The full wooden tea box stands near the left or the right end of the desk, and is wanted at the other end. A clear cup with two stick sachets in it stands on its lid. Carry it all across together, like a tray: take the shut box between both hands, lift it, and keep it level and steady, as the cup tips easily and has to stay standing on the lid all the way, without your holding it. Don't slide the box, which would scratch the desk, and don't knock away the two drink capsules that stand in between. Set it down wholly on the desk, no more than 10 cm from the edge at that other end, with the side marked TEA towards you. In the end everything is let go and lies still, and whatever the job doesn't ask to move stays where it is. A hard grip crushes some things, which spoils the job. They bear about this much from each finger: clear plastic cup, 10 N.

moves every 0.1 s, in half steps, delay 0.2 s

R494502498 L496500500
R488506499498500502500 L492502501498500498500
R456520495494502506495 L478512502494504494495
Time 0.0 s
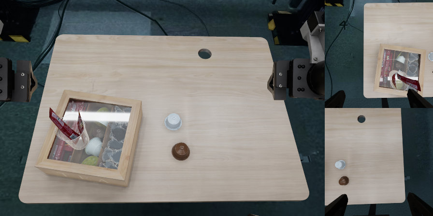C562 R570607322500589546600500500092 L431605317498587549600501502092

R425530492493502511495 L464522505489506491495
R385544487491504517489 L464546507485512483490
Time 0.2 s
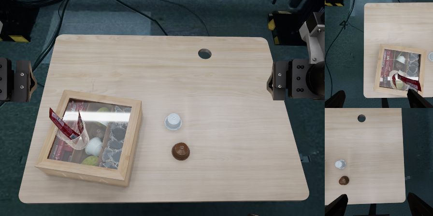C562 R566610322497590544600502502089 L428606317498588547600501503089

R370544482491512519492 L474562506482518477492
R358544479494516521488 L494578502480524473488
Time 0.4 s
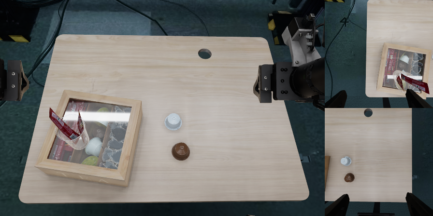C562 R558614321493592539600505504084 L425609318499590545600499504085

R356544483492522523492 L508592501476526472492
R355546487492526525488 L520596502476524470488
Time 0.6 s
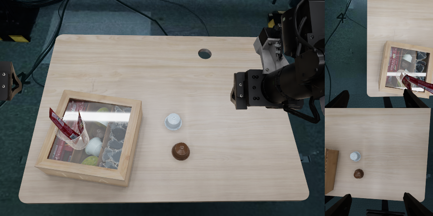C562 R545619318488593534599510506076 L421614319504592540600494502077

R353548491492526527492 L522594504480522471492
R351560497488526525489 L525592506482520471488
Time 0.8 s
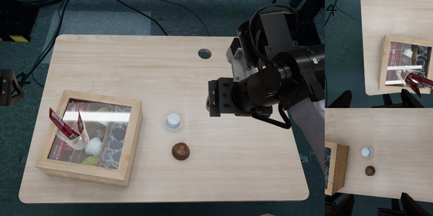C562 R532623315483594531599516505069 L422622319512594531599488497070

R350568500486526525492 L525590508484518471492
R350574504486524527492 L527590510484518471492
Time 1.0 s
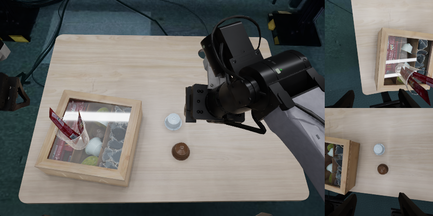C562 R516630313478594526597523501060 L424632318521595522598480493060

R352578501488522529495 L531590508482516471500
R370580502488520529500 L533580506484516473500
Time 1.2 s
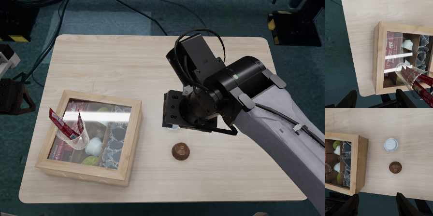C562 R507635312476594523597525498056 L424638319526595517597476492057

R384582503490516529500 L537572505486514473500
R414570507492514527500 L534554501490512477500
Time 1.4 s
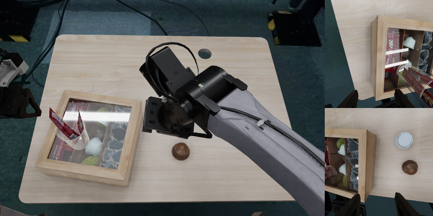C562 R496644311472594521595530492054 L425647320532594510595469491055

R436558507494510525500 L536540499490510479500
R456532507497506518500 L530524500495508482500
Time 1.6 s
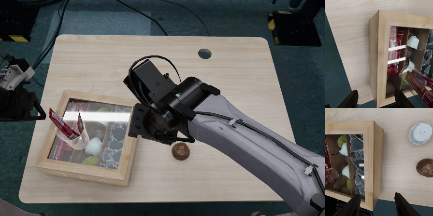C562 R492650311469593519594533489054 L426651320534594508594466490055

R468516504499504514500 L528514498495506484500
R476504502499502510500 L526508494497506486500
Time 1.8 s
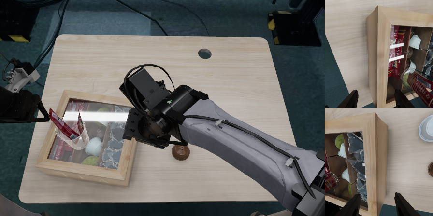C562 R489654312466592520592537486054 L427653321536593506593465489055

R484504497498500506500 L525506492495504486500
R488504495 L523504490495504486500
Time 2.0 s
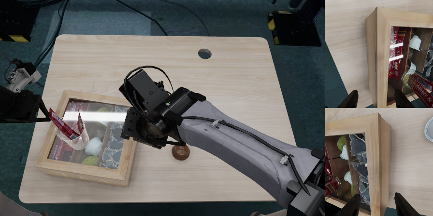C562 R488654313464591520591539486054 L427653321537593506593464488055

R489506493 L523504490495504486500
R491506491 L523504490495504486500
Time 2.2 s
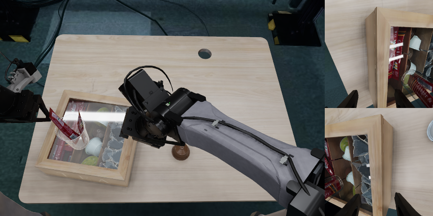C562 R487654313463591521591540486054 L427653321537593506593464488055

R491506491 L521504490495504488500
R493506492 L517500489495502492500
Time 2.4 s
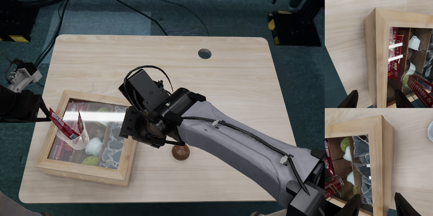C562 R487654313463591521591540486054 L428654321539592506592462487055

R496506496 L511498489496502494500
R500504498 L507498489
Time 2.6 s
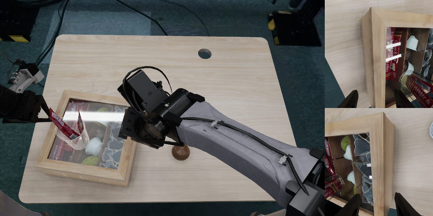C562 R486654312463591520590540486054 L429654321541591506591460486055

L503498490
L501498492
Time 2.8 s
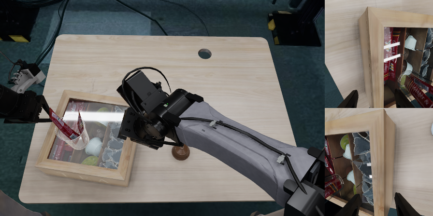C562 R486655312463591519590540486054 L430654321542591505590459486055

L500498494
hold
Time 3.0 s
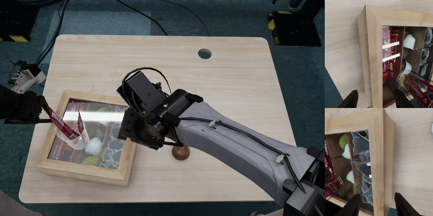C562 R486655312463591519590540486054 L430654320542591504590459486055

hold
hold
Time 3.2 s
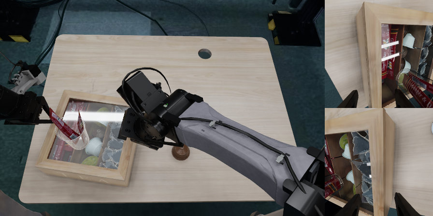C562 R486655312463591519590540486054 L430654320542590503590458487055

hold
hold
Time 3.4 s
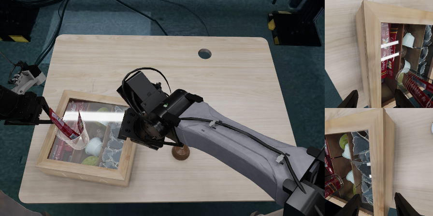C562 R486655312462591519590540486054 L430654320543590503590458487055

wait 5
R496508502 L502508504
R492518503 L506518506
R488536503 L511538509
R484552503 L515558511
R484556503 L513564515
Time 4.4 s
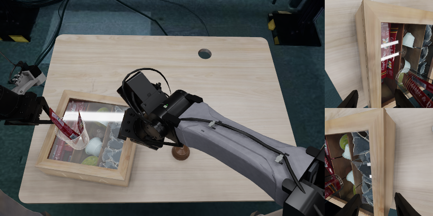C562 R486656312462591519590541486054 L431655319543590502590458487055

R487550507 L506560522506498504500
R489532509 L500542524508496505500
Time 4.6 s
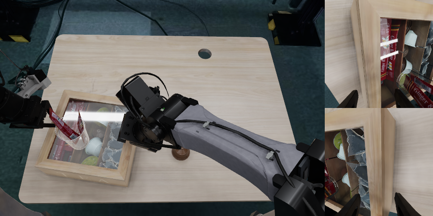C562 R485662311463591518591539486054 L433660318544590499589456487055

R491518509 L498530522508496505500
R493508509502502502494 L497520518508496503494
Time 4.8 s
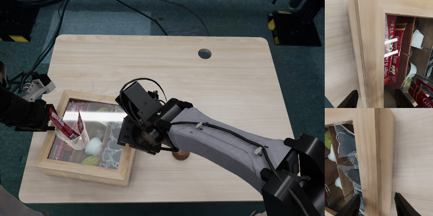C562 R485665311463591518591539486054 L433663319544590500589457487055

R496510504500502500494 L497516514506496504494
R498510502500502500491 L499514512506496504491
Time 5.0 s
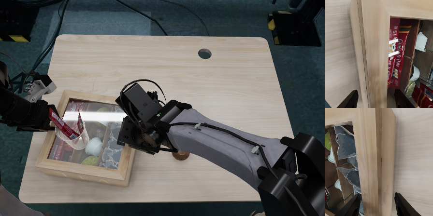C562 R484665312462591519590541486051 L433664320543590501589457486052

R500512502500502498494 L499514512504496502494
R502512500498502498489 L499512510504498502489
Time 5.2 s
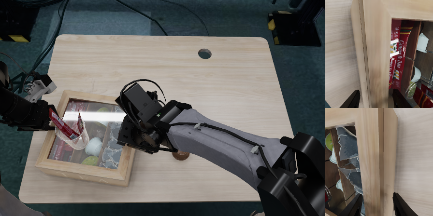C562 R483665312461590519590542486045 L433664320543590501590458486047

R504514498498502496489 L499512512504498502489
R508516497498502496489 L501510510504498502489
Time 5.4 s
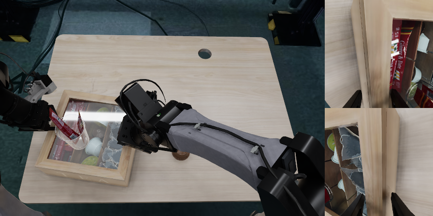C562 R482664312460589519589543486038 L433665320543590502590458486038

R508516497498502494489 L499510508504498504489
R508516497498500494489 L496512506502500504489
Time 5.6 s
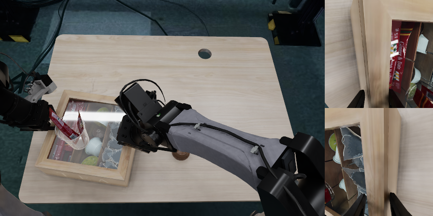C562 R483664312460589520589543486037 L433664320544590502589457487033

R506516498498500496489 L496512506502500504494
R504518498498500496489 L498512506502500504489
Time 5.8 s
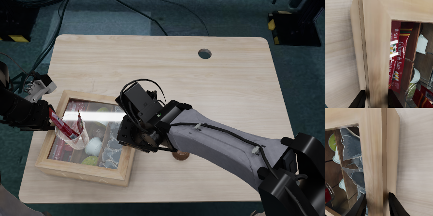C562 R483664312460590520589543485033 L433664320543590502589457487032

R504518498498500496489 L498512506502500504494
R504518498498498496494 L498512506502500504494
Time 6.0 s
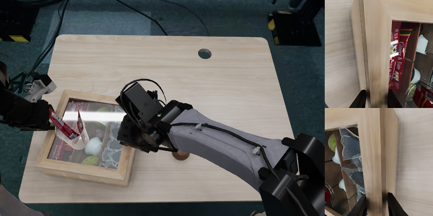C562 R483664312460590520589543485031 L433664320543590502589457487032

R504518498498498496494 L498512506502500504494
R504518498498498496494 L498512506502500504504
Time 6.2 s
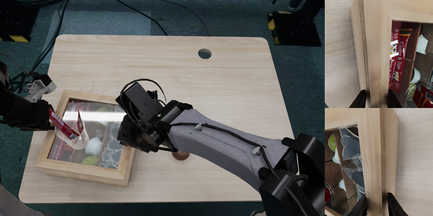C562 R483664312460590520589543485031 L433664320543590502589457487032

R504518498498500496504 L498512506
R504518498 L498512506
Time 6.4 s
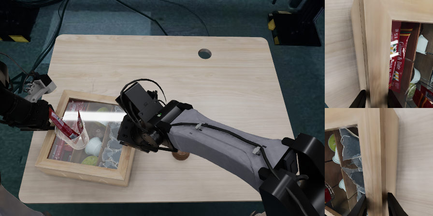C562 R483664312460590520589543485031 L433664320543590502589457487032

R504518498 L498512506
R504518498 L498512506
R504518498 L498512506
R504518498 L498512506
R502506498498498496490 L500502504502500504490
R500496500 L500494502
R500478500 L500480500
R500462500 L498468502
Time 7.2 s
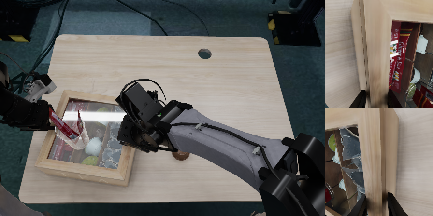C562 R483664312460590520589543485031 L433664320543590502589457487032

R500454500 L498460502
R500446500 L498454502
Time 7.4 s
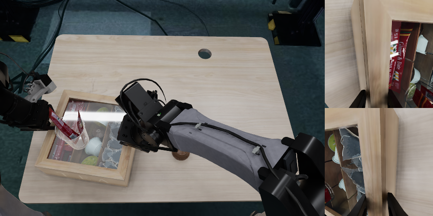C562 R483664312461590519590542485031 L433664320543590502589457487032

R498446502 L498454502
R496448504 L494454504
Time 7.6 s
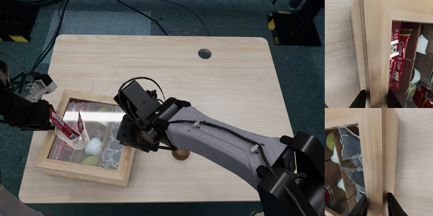C562 R484663312463592517591539484030 L434664320543590501589457487031

R493450509506500504490 L494456504506498504490
R493452509506500506490 L492456505506498504490
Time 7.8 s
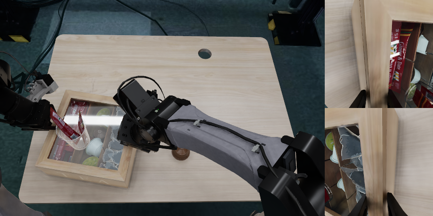C562 R484663311464592516591538484030 L434664320543590500589457486031

R493452509506500506490 L492458505506498502490
R493452511506500506490 L492458505506498504490
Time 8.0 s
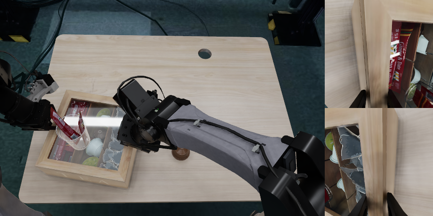C562 R484663311464592516591538484030 L434664320543590500589457486031

R493456511506500506490 L494460506506498502490
R493464509508500505490 L494468504506498502490
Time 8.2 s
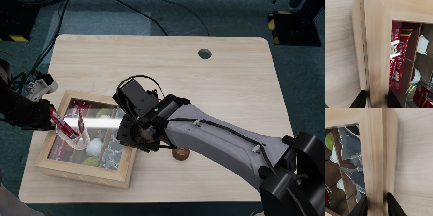C562 R484662311464592516591538483030 L434663320543590500590458487031

R496472506506498506490 L498478502
R498478504506500504490 L500488500
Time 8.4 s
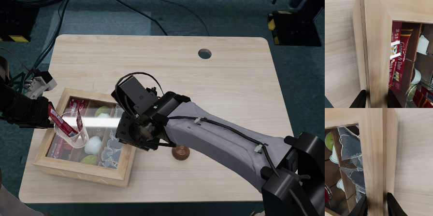C562 R483660312464592516591539484030 L433660321541591501590459486031

R500484504506500504490 L502494500
R498486506
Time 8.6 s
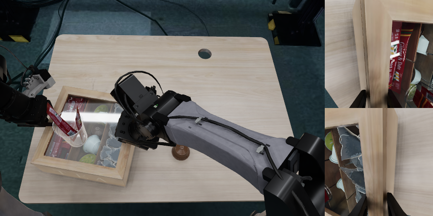C562 R483659312464592517591539484030 L433659320541591502591460486031

R498488506
R498490506
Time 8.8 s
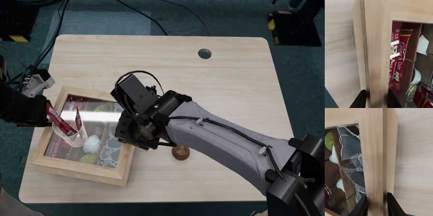C562 R483659311463592517591539484030 L433658320541591502591460486031

R498492506
R496492506
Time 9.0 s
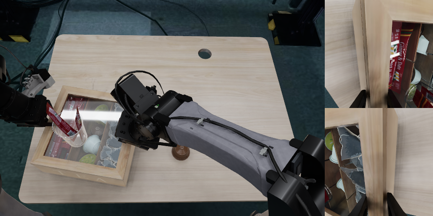C562 R483658312464592517591539484030 L434658320541591502590459486031

R496494504
R494494504
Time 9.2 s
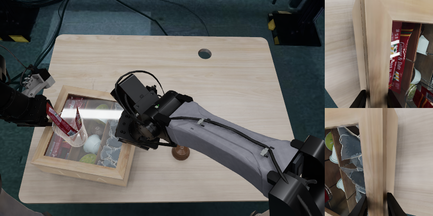C562 R484658312464592518591539484030 L434658320542591502590459486031

R494496502 L498504502
R494496502 L498504502
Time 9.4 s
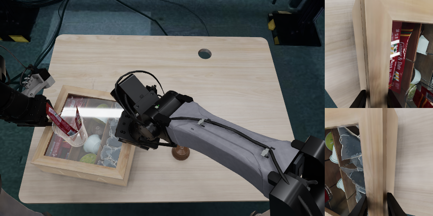C562 R484658312464592518591539484030 L434658320542591503590459486031

R494496502 L498504502
R494498502 L498504502
R492498501 L498504500
R494498500
R494498502
R496498502
R496498502
R496498502
R496498502
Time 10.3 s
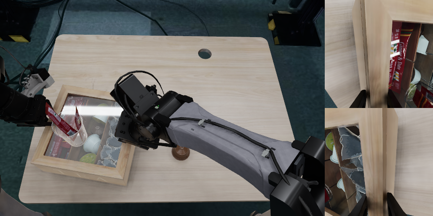C562 R483658312464591519591539485030 L433658320542591503590459486031

R496498502
R496498502
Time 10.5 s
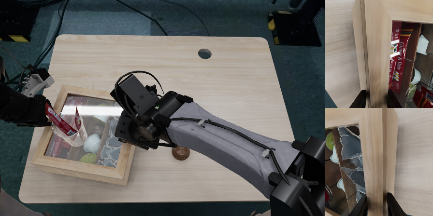C562 R484657312463591519591540485030 L434658321542591503590459486031

R496498502
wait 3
R498492502 L502498502
R500486502 L504492502
R512474503 L516478501
R524462502 L526466502
R548450504500496502490 L552454502
R568444503 L572446496500498500490
R592450501496494500490 L594448493500496502490
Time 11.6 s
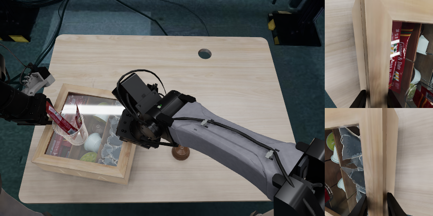C562 R488654313464591521591540485030 L438655322543590504589458486031

R606460496494492502490 L607456488498494504490
R620478495492492503490 L623474487494494504490
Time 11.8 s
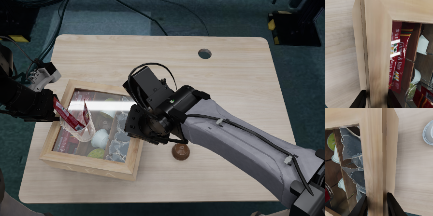C562 R493651314464591522591539487030 L443652323544590505589457486031

R630494494490492503490 L631492486494492504490
R634504494488490501490 L635504484494490502490
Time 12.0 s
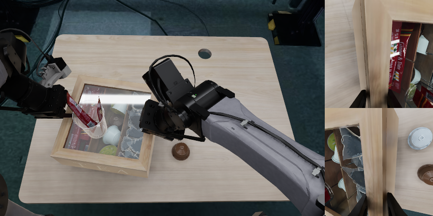C562 R503647315463590522591540488030 L452648323543590506590458486031

R632508494488488503490 L635506482494488504490
R628506498490486505490 L633502484496488504490
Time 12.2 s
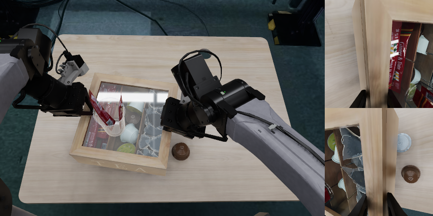C562 R515647316464591522591540488030 L465648323544590506589457487031

R626506498490486505490 L629500484498488506490
R624506496490486507490 L627500484498488506490
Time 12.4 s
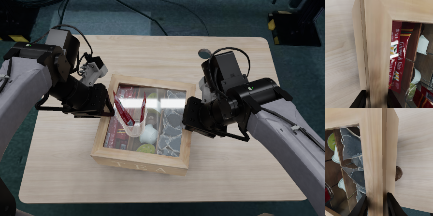C562 R529647317464591521591539489030 L479648323544590506590457489031

R624508496490488507490 L627502484496488506490
R626506498488488507490 L632502490496488504490
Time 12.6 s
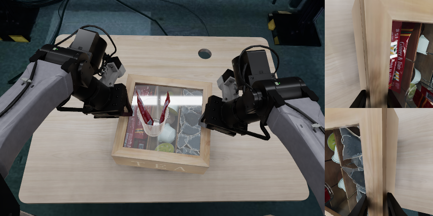C562 R540647317463591521592539491030 L490648322543590507590457490031

R629504506488488507490 L634500496496488504490
R627506510487488509490 L634498500500486504490
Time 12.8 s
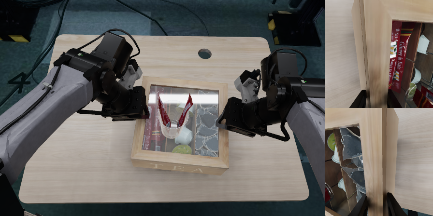C562 R552647317464591521592538493030 L502648322543590506590457491031

R623508509487488513490 L632498500500486506490
R615510503485488513490 L622498499502486506490
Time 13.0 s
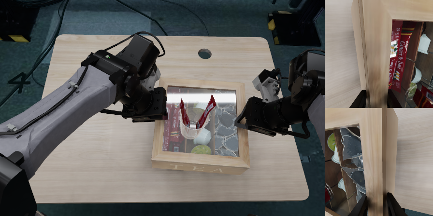C562 R561646318465591521593537494030 L510648322544590506590457493031

R604512500485490515490 L614498497502488506490
R584518496483492517490 L592502497503490508490
